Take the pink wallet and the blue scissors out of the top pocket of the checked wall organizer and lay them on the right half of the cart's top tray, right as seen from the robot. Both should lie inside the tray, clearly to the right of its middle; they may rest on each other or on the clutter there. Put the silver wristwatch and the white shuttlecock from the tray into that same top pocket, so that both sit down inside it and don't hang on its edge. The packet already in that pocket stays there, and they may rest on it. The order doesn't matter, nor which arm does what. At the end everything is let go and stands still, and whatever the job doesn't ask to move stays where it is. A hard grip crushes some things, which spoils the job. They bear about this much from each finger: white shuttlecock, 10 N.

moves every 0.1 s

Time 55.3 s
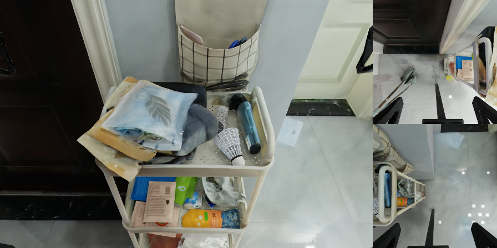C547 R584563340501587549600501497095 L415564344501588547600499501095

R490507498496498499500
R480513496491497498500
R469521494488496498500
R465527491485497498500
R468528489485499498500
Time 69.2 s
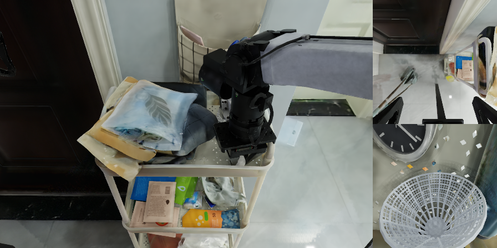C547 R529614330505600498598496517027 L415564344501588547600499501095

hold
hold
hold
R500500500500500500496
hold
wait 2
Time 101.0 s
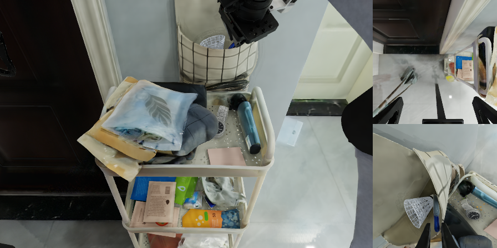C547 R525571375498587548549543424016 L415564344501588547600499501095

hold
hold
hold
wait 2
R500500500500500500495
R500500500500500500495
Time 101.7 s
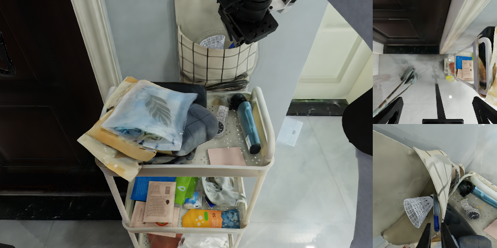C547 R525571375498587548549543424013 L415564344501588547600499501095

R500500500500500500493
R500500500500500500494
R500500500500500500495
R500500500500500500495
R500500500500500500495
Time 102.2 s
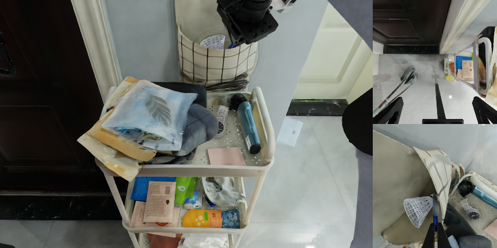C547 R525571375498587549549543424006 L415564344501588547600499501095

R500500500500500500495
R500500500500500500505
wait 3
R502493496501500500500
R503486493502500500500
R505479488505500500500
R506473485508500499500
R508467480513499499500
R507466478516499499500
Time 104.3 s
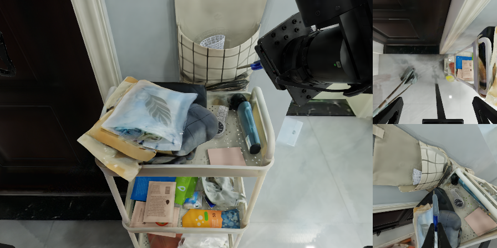C547 R532563340486559580555571457006 L415564344501588547600499501095

R506523496511499504500
R502516501508499503500
R498517500507498503500
R495519499507498504500
R495530495506497503500
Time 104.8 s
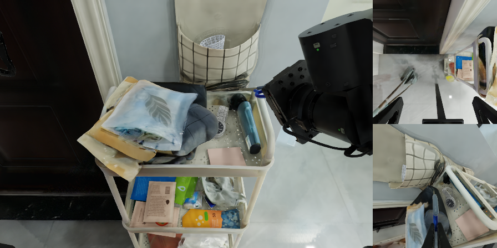C547 R535576335483554583556575463006 L415564344501588547600499501095

R496521497505498503500
R492518497505498504500
R489516497506498505500
R489521495505497504500
R491519496504499504500
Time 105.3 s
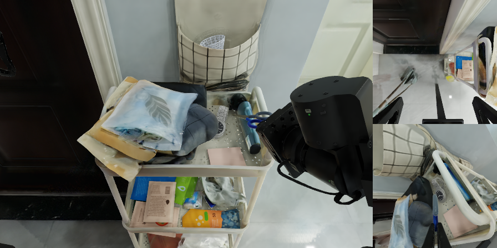C547 R533589330477552582558575469006 L415564344501588547600499501095

R494506501504501505500
R494502501503500506500
R495502501502500507500
R495506499500498506500
R494507498499498506500
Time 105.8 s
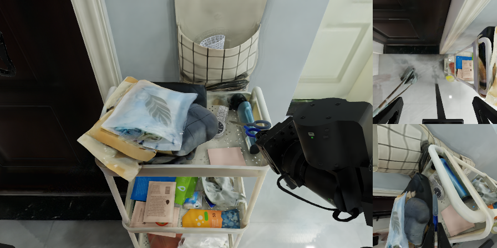C547 R533593329474549583556578472006 L415564344501588547600499501095

R493505498499497506500
R493504499500497506500
R494504498498495508500
R495504498496492510500
R495502499495492510500
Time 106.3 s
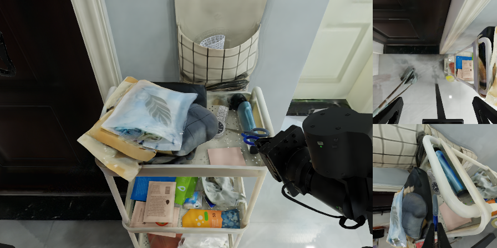C547 R533596327467549581551581472006 L415564344501588547600499501095

R493501500496493508500
R490500499498493505500
R491500499499495503500
R493498501500497502500
R494497502501498502500
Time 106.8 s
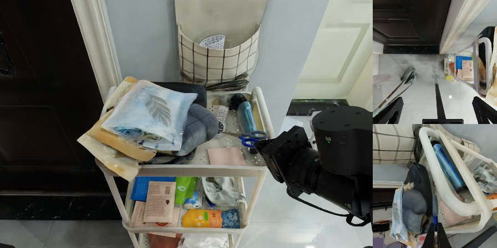C547 R532596326461550578549582472006 L415564344501588547600499501095

R496497503
R497498502
R499500501
R500500501
hold
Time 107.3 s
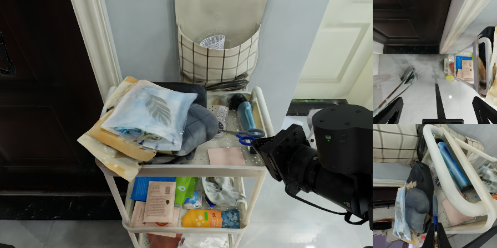C547 R531596327459548577548583473006 L415564344501588547600499501095

hold
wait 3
R497506501499499500500
R495511501498498500500
R493515501497497500500
R493515501497497500500
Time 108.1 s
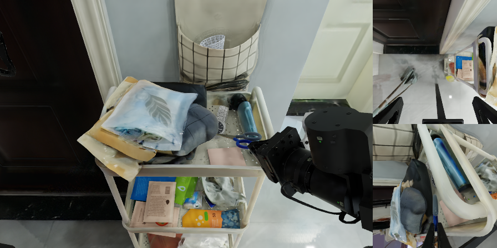C547 R529599327459551576549582472006 L415564344501588547600499501095

R494510500498497501500
R493507500
R494507500
R493508500
R494509500
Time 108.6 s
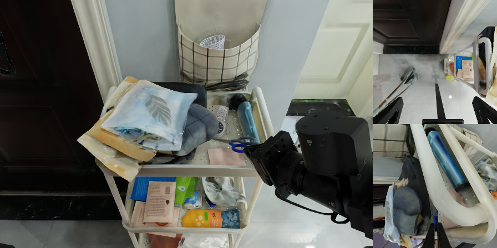C547 R528602327457552574550582472006 L415564344501588547600499501095

R495505500
R497502500
R499500500500502501514
R500500500500502501514
R501501500500502500510
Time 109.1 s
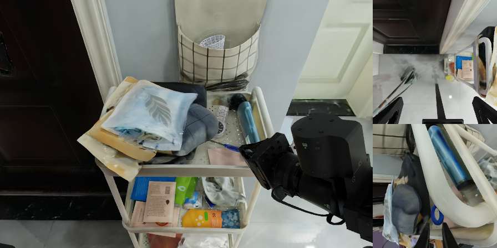C547 R527603327457551574550582473018 L415564344501588547600499501095

hold
R501502499
R501503499
R501503499
R501502500
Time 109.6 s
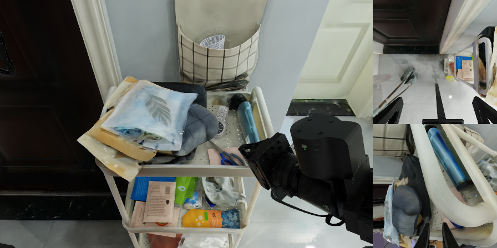C547 R527603328458551575549582472018 L415564344501588547600499501095

hold
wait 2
R502492502498500498500
R504484505496500497500
R500476514491501492500
R496471521487502488500
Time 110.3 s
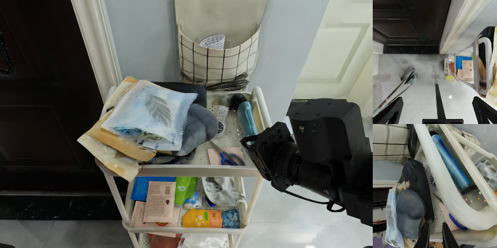C547 R527598331462556573551579466018 L415564344501588547600499501095

R493479525483501484506
R496490524480501482506
R501500523478501481511
R503503522478501481508
R504506523478501481512
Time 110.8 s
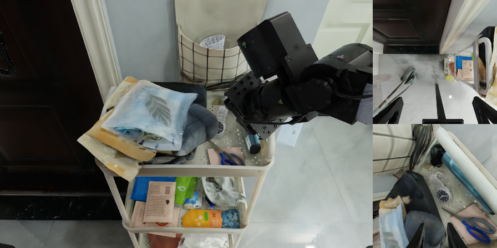C547 R523592346479578560563557448033 L415564344501588547600499501095

R505509522477501481508
R506513520478501482508
R507513516480501484500
R508513510482501486500
R510509503486500489500
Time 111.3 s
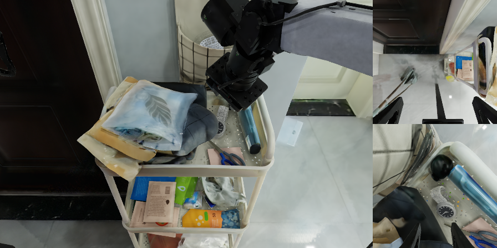C547 R521596357495591542569533436042 L415564344501588547600499501095

R510508500489500491500
R510508499491500493500
R508508502493500494500
R508508503494500494500
R507507503494500495500
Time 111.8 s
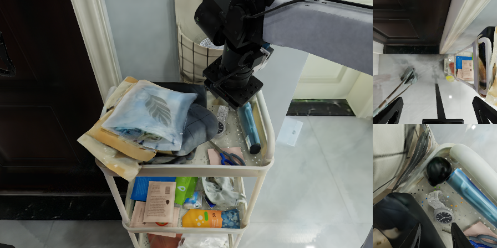C547 R521599359500594534570524433042 L415564344501588547600499501095

R507505504495500495500
R507505504495500495500
R507505503496500495500
R507504501496499496500
R508502499497499496500
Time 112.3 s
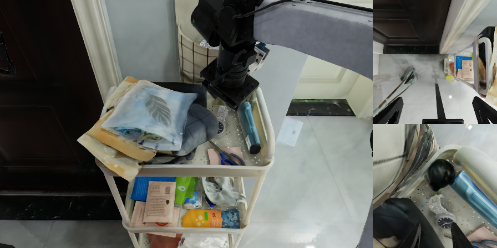C547 R521601361503595532570521432042 L415564344501588547600499501095

R508499498497499497500
R507499498497500497500
R507499498497500497500
R507499498498500497500
R507501498498500497500
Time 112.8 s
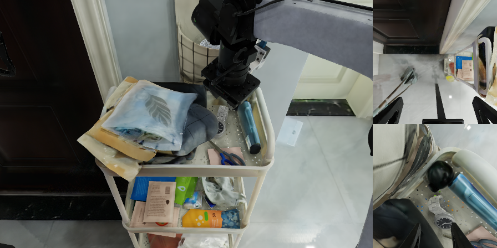C547 R522601361504595531571519432042 L415564344501588547600499501095

R505501498
R502501499
hold
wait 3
R498507505
R498514509
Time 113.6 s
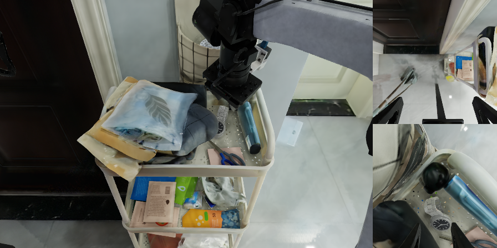C547 R523601361506595530571517432042 L415564344501588547600499501095

R498517510
R499518510
R499518508
R500517506
R499516505
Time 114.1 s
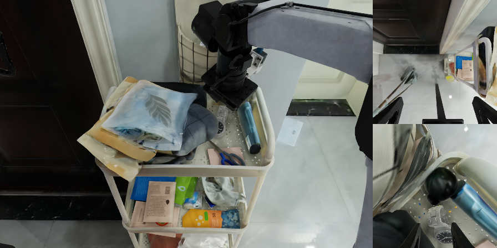C547 R522606364506595530571517432042 L415564344501588547600499501095

R500514504
R500514504
R500514503
R500514503
R500512501
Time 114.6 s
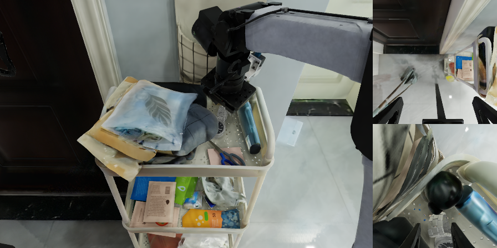C547 R522609366506595530571517432042 L415564344501588547600499501095

R500509500
R500507499499499501491
R500506499499499501491
R500507499499500501482
R500507498498500501482
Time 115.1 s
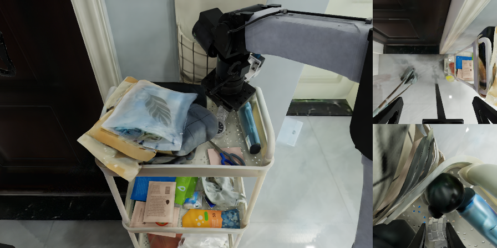C547 R523610366506595531571518432026 L415564344501588547600499501095

R500505498499500501482
R499505498499500501484
R499505498499500501491
R499505498498500501491
R499505498498500501491
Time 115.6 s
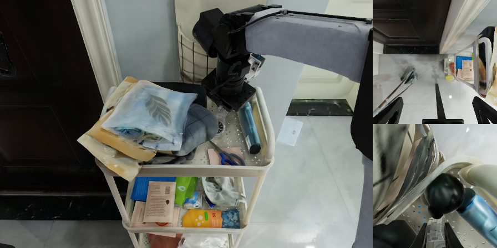C547 R523610366505595531571518432024 L415564344501588547600499501095

R499504498
R499505498
R499504498
R499505498
R499505498
R499504498
R499505498
R502498495500500500490
R505492491501499499490
R508485488504499497490
R509478485507498495490
R510469486510497493490
R509460488514496493490
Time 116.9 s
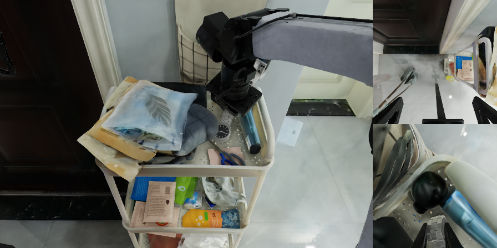C547 R526609362509594533573516434024 L415564344501588547600499501095

R507452492516496493490
R509448494518496493490
R510450497517497493490
R511454497515497493490
R511451498514496492490
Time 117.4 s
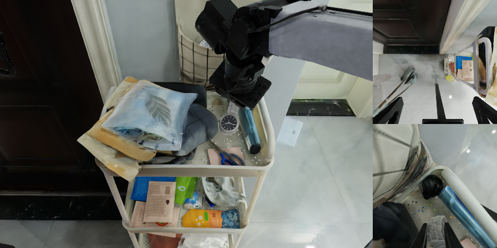C547 R528597360514587547578520441024 L415564344501588547600499501095

R511447498515496492490
R509430498517494490490
R506413499521492490490
R505425500518494493490
R502424499518494492490
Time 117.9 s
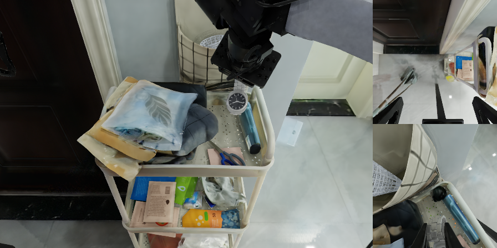C547 R529580360517578561585519451024 L415564344501588547600499501095

R499424499516494489490
R491417508518492488490
R486416516518491487490
R486429523517492485490
R485438527516492483490
